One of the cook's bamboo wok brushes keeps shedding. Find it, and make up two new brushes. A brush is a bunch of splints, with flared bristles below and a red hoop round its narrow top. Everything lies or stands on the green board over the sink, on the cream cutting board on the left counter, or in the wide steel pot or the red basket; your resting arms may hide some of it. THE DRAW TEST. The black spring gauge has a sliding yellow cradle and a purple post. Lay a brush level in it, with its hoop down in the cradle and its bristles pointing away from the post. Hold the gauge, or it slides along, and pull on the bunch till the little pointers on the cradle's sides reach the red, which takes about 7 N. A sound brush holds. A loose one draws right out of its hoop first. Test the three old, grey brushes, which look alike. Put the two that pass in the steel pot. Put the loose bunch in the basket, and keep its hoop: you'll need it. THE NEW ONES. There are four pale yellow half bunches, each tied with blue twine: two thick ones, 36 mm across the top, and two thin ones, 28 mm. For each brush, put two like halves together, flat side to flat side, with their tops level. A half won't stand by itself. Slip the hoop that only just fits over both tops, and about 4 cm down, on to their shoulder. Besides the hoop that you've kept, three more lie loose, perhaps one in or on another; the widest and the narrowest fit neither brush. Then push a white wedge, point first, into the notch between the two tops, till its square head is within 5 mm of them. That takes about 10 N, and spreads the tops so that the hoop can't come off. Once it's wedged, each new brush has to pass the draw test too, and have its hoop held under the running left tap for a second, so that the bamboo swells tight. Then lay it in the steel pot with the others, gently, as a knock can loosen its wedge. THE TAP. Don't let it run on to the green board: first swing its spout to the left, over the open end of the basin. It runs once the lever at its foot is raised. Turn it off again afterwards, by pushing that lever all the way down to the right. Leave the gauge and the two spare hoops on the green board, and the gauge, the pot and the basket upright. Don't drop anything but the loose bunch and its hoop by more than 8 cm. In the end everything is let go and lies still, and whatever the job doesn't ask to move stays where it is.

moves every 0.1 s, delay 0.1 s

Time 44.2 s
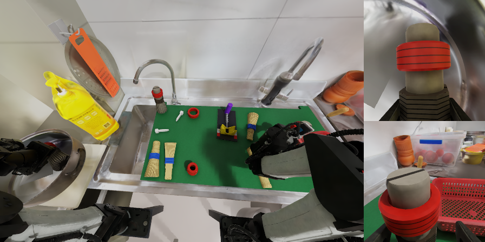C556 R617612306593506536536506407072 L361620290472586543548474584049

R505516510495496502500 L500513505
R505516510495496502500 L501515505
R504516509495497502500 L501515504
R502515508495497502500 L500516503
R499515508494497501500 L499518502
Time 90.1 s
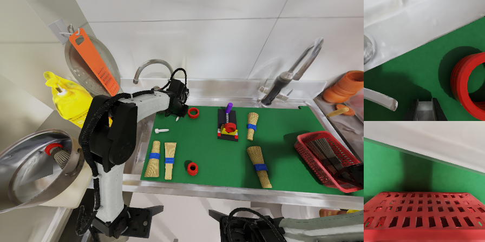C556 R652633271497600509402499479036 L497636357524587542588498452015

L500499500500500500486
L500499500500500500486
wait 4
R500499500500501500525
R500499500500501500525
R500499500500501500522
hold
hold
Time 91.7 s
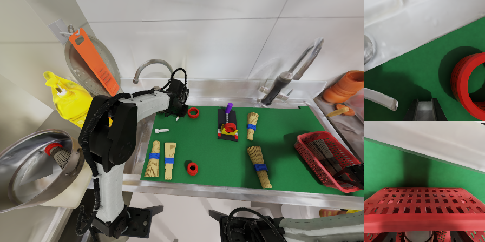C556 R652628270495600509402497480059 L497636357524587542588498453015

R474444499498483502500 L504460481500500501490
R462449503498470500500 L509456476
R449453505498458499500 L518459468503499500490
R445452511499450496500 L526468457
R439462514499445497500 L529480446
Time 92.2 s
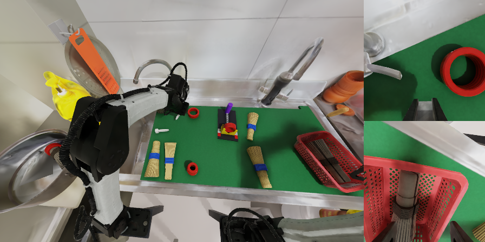C556 R645612271494600507410498456059 L499627352523587543589499454015

R439472515499444498500 L528486445500499501490
R438485519498444500500 L524488446
R439492522498444501500 L522485449502497500490
R437498525499444502500 L523483451503496499490
R436501527499445503500 L524481453504496498490
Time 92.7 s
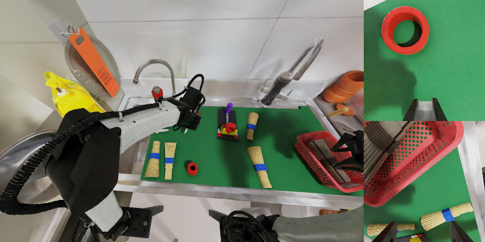C556 R624605279492600502457498410059 L510626330521589540588501453015

R435503527499446503500 L524482453504496498490
R435504528499446504500 L523484452503496498490
R438503529499446503500 L522485452503496499490
R441502530500447502500 L521486452502496499490
R443501533500447501500 L519487450502496500490
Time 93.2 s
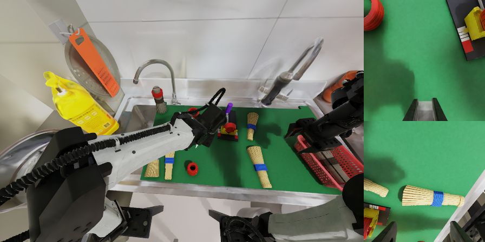C556 R600608293488599494524497403059 L522623311522588543588501453015

R446501537500447501500 L516488449501496500490
R448501545501448500500 L514489450501496500490
R449501550502449499500 L512490452501496500490
R444502552504450498500 L511494463502496498490
R440503552506450497500 L512497472502496495490
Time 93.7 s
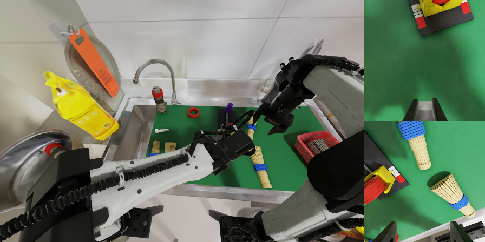C556 R580608310493599491574499433059 L533622294523587543588500453015

R446510544507458497500 L507508485502496496490
R455516538508466498500 L504518493502497496490
R475524519503479499500 L498522496502498499490
R489528506500488499500 L493525495501499503490
R496523499498493499500 L495518496501500504490
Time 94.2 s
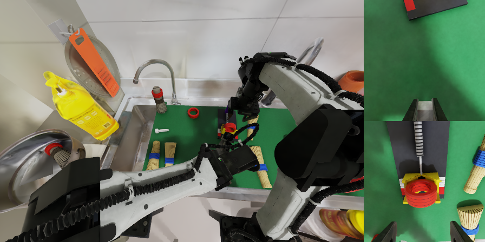C556 R560613326498600496597501477059 L534628287524587543590498456015

R496516499498495499500 L498511497
R496507505501496500500 L501505497
R496506505501496500500 L501503497
R496506504501497500500 L501503497
R496506504501497500500 L500503497
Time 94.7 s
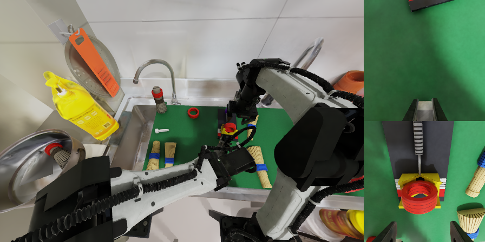C556 R560616325499600494598500480059 L534630286522588543590499457015

R495506503 L500503497
R496506501 L499503499
R497504500 L499502500
R499502499
hold
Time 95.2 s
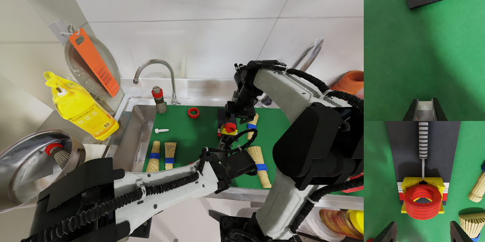C556 R559618326499600494598500482059 L534631286521587544590501456015

hold
hold
hold
R500505500499501500518 L501502500
R499512500498501500518 L501505500501499500490
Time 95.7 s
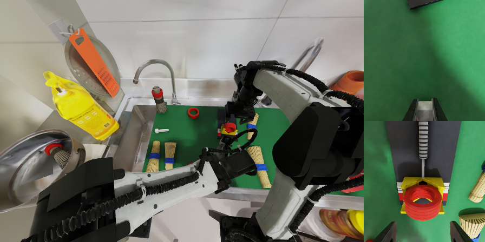C556 R559618326499600494598500482064 L534631286521587544590501456015

R499518500497501500510 L502507501
R499521501497502500500 L501508501502499501490
R499515501 L501505501
R499512502 L501504501
R499509502 L501503501
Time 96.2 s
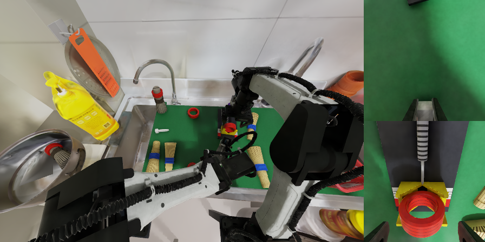C556 R559624325499600490598499482077 L534634286520587546590502457015

R499510502 L501503501
R499509502 L500503500
R499509502 L500502500
R499510501
R499510501
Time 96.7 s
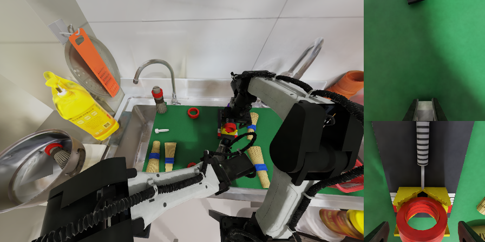C556 R559627326499600491598500482077 L534635286520587546590502457015

R499507501
R499504502
R499502501
R499502500
R499502500
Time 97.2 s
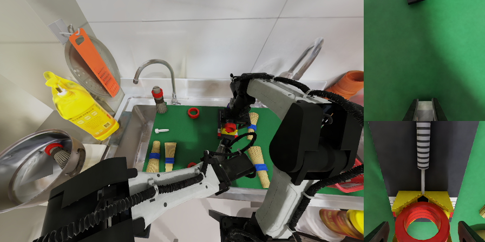C556 R559629326499600492598500482077 L534635286520586546590502457015

hold
hold
R500500500500500500460
R500499500500500500460
R500499500500500500460
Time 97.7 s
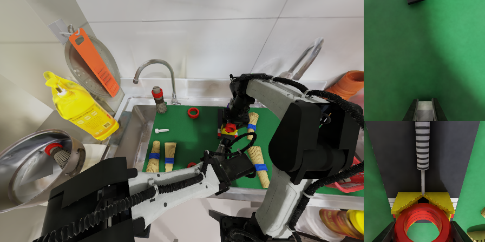C556 R559629326499600491598499481057 L534635286520586546590502457015

R500499500500500500460
R500499500500500500460
R500499500500500500460
hold
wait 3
L500500500500500500538
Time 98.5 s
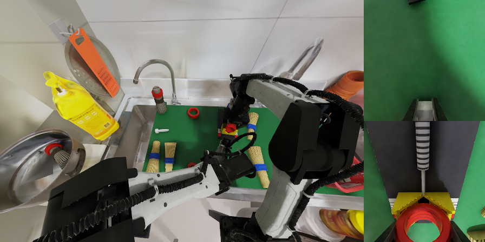C556 R559629326499600491598499481055 L534635286520586546590502457015

L500500500500500500538
L500500500500500500529
hold
hold
hold
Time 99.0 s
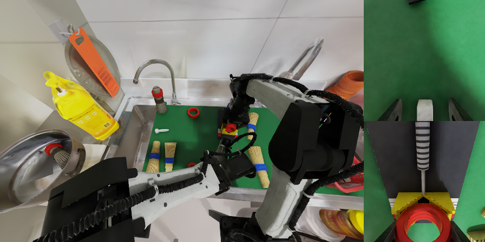C556 R559629326499600491598499481055 L534635286520586546590502457052

hold
R500490493497500500490 L498487498
R501481486494500500490 L496474496499501502500
R502471497499500499490 L499458503502502496500
R503464509505500498490 L503440511505502489500
R516464521516500494490 L490431528512503482500
R529465528526500491490 L475432541517505478500
